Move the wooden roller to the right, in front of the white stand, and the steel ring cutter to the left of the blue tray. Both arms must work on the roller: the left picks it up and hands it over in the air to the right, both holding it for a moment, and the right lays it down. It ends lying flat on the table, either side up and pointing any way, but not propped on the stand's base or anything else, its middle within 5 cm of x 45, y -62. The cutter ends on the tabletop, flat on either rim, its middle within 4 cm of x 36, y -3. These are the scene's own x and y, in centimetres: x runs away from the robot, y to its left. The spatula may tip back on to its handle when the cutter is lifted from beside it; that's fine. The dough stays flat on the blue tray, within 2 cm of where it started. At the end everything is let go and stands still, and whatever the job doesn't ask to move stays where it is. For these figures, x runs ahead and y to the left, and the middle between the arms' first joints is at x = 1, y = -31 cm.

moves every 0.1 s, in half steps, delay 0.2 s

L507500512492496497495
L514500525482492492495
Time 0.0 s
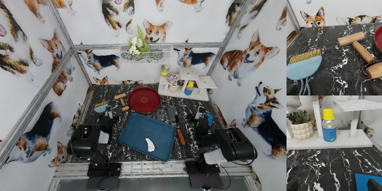C551 R595694372518517597598504481091 L434700375486527595599511511091

L525496546471486488491
L529488557466480484493
L528502555456474481489
L522522545445472481492
L519536538438470479489
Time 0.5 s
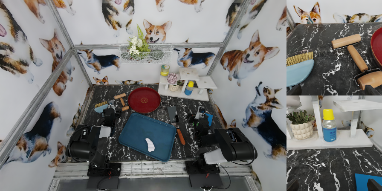C551 R595694372518517597598504481091 L440695386484538591599506515078

L520548533434470481493
L522548528434470481489
L521544520440472483492
L512538504450478488500
L509534494456480492493
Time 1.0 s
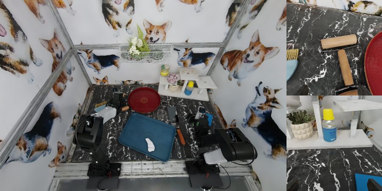C551 R595694372518517597598504481091 L448696401480568571596499529060

L508528493460482492493
L513520501467486492500
L513516501471488492500
L509516496476490492500
L509514496478490494500
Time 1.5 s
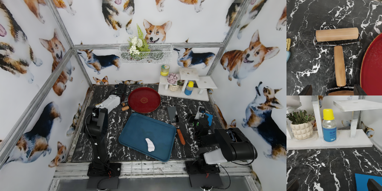C551 R595694372518517597598504481091 L450698404478579557593500536054

L509514496479492495500
L511510500481492495500
L511510500481492495500
L507510495486494497500
L503510490488496498500
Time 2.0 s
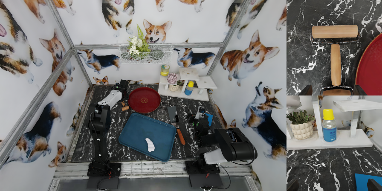C551 R595694372518517597598504481091 L452698407479585549592499540054

L501510487489498500500
L501508491492498501500
L502506495494498500500
L501504497
L501504497
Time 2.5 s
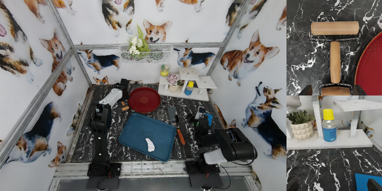C551 R595694372518517597598504481091 L452699406479587545591501541054

hold
hold
hold
hold
hold
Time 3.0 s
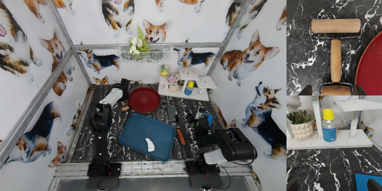C551 R595694372518517597598504481091 L452700405479588543591501542054

L497518514
L493536526
L488558541
L486564546
L485556549
L482530542508500499500
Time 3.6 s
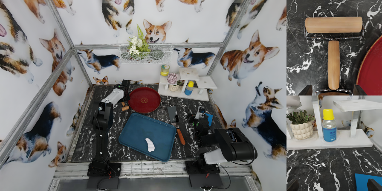C551 R595694372518517597598504481091 L453708409479589541591503541054

L483518539510500498500
L484512534508502499500
L485516534508502499500
L485520527
L485518521
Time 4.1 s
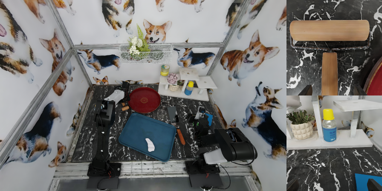C551 R595694372518517597598504481091 L451716414479588542591501542054

L488510518
L488506518
L486508519
L484510519
L484514519
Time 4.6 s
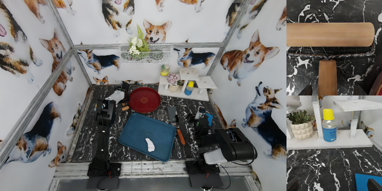C551 R595694372518517597598504481091 L450719416479588542591501542054

L485508517
L488502513
L489498511
L491498510
L491498510
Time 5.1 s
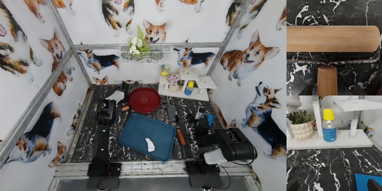C551 R595694372518517597598504481091 L450721417479588542591501542054

L490498508
L490498508
L491500506
L496500501
hold
hold
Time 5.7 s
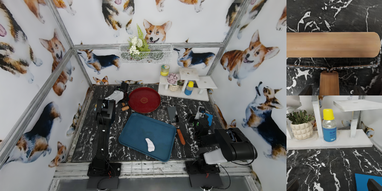C551 R595694372518517597598504481091 L448720418480587544591500542054

hold
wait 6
L501502497498500501460
L501502497498500501460
L501502497498500501466
L501502497498500501477
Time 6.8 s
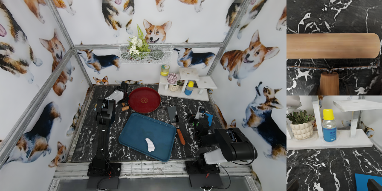C551 R595694372518517597598504481091 L448720418480587544591500541024

L501502497498500501477
L499502498498500501477
R487498499497496508500 L501474497499500498490
R475498497495492515500 L503446497500500496490
R462494498492486523495 L506418498502502493490
R454494499491484527495 L507390502505502491490
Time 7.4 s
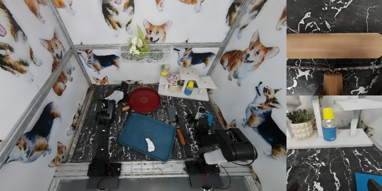C551 R594694372517519597598505481091 L448720417480588542591501541024

R450500498486482531500 L507368506509502490490
R461508498488486524500 L504376509514500492490
R461510498486486525500 L505366502515500488490
R458508497484486526500 L509360496516500485490
R450498498488482529500 L515348494516502481490
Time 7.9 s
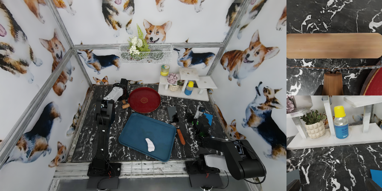C551 R587693371505525597597520490086 L451709416484591539592499539024

R461492498492486524500 L510364498519500482490
R452498498488484529493 L525376488521500470490
R440496496484480536493 L542390475521502460490
R428488496485476543493 L558410466521504451490
R424484493484474547500 L570426464524506446490
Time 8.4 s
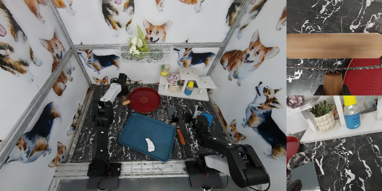C551 R580693370493531595594534496080 L455696414496591542592487537024

R422490492482472548495 L577436472528506441490
R421490490480472549500 L584438480530508439490
R419486491480472549495 L589432486533508437490
R418484489483472550500 L593424489537508436490
R418486489481472550494 L594418489538510433490
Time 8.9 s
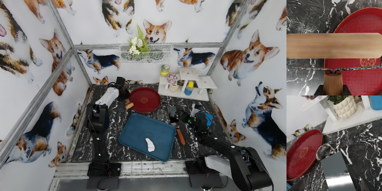C551 R565691369467534588579561506071 L467697403525586544583458536024

R418486489480472549500 L598416487538510433490
R418474494485472549495 L598412487538512433490
R419466496488472552500 L597412485538512433490
R419462496490472551495 L596408486538512433490
R419460496490472551500 L595406484540512433490
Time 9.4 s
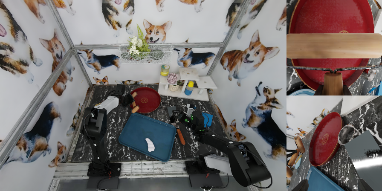C551 R553692367447535577560580506064 L480698396550572548567433531024

R417454496493472552495 L595400484541512430490
R419452497493472554500 L593396480541512430490
R421452497493472554495 L591392479541512430490
R426448497496474551500 L583388482543512434490
R441446498501480540500 L565396490538510444490
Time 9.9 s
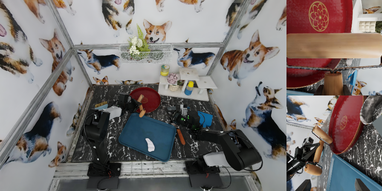C551 R538692365426524563531595500056 L497697388573545551539411523024

R450446498503482535500 L553408492535508452490
R459450499504484531500 L543424489531508458490
R461462498502486527500 L539432485528508461490
R464468497503488523500 L534436482525508464490
R469470497504488520500 L530436484524506469490
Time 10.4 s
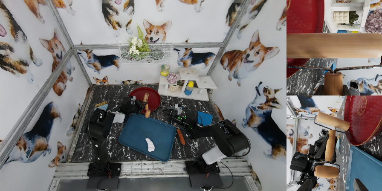C551 R530688365418512555513599498055 L506693387581524553519403515024

R478470500504492516500 L519436488525506475490
R481472501505492513494 L517438489523506478490
R480476499505492513494 L515444488522504479490
R478480498503492514500 L517450483522506479490
R475484497501492514500 L518454480520506479490
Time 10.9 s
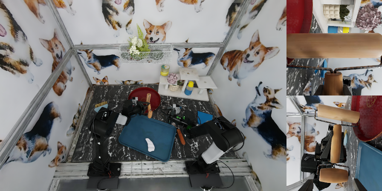C551 R528686365415506552506600498049 L510690385584514552510401511024

R480480497503492512500 L513452484519504482490
R487478499506494509500 L506448489519502484490
R492480501507496506500 L502448493518502486490
R492484501506496504500 L500452494519502488490
R492488501505498502500 L500458494517500489490
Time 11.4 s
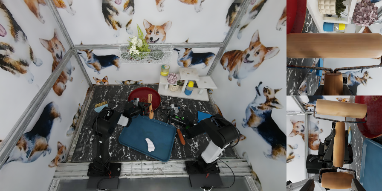C551 R526685364414503550502600496049 L512690384585509551505401509024

R494488500 L500460494516502492490
R494492500 L500462494514502492490
R496496500 L500466496512500493490
R498496501 L500472496510500494490
L501478497507500497490
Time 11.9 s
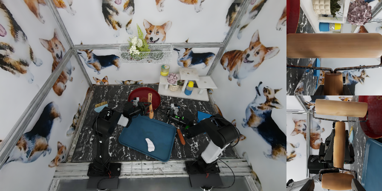C551 R525684364413501550500600498049 L512688384586505552503400506024

L501482497
L500488500
L500488500
L500490500
L500490500
L500496500
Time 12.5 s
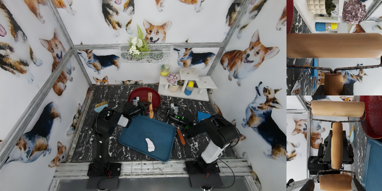C551 R525683364413501549500600499049 L512685383586502552501400503024

hold
L500504500
L500504500
L500504500
L500504500
hold
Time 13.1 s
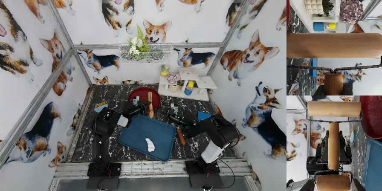C551 R525683364413501549500600499049 L512685383586502551501400503024

hold
hold
hold
R478502511
R459504521
R461506520
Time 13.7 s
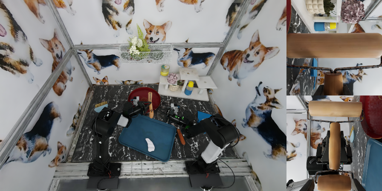C551 R524683364413501549500600499049 L512685383586503551501400503024

R466514524
R475514525495506498500
R474514526495506498500
R477514522497506497500
R481516518495506498500
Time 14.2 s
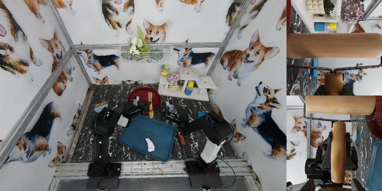C551 R516682368412499547499600500049 L512685383586503551501400503024

R487516516495506498500
R489516515497504497500
R489514515
R487514516
R486514514
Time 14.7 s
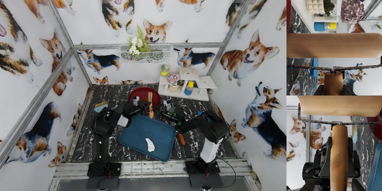C551 R512682370412500547500600500049 L512685383586503551501400503024

R491514510497504499500
R497516508497506497500
R500514506497506497460
R502512506497504499460
R502508506500504500470
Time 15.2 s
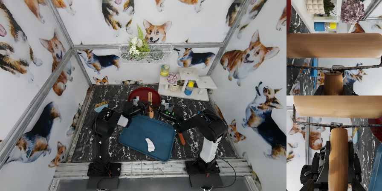C551 R510683371412501547500600499030 L512684383586502551501400502024

R502502506500504500477 L501506502
R501502504500504500477 L501506502
R501502504500504500477 L501506502
R501502504 L500506500
R501502504 L500506500
R501502504 L501506502
R503502503 L500506500
